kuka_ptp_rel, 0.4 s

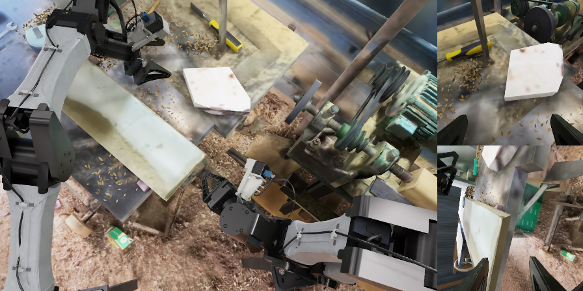R joints 61 90 7 49 33 88, 221 -73 38, 82 34 -46, -25 -51 -82, 46. L joints -15 153 141 -54 53 60, 523 -2 96, 3 -84 -54, -100 -4 1, 91. Camera 57 1 729, 33 -14 -93, -17 -98 9

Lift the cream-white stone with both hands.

R: PTP_REL {A1 -12.21, A2 -12.98, A3 1.35, A4 -13.47, A5 -12.90, A6 -19.05}
R: GRIP(92.2)
L: PTP_REL {A1 -1.31, A2 4.16, A3 1.50, A4 0.89, A5 3.23, A6 5.98}
L: GRIP(92.2)
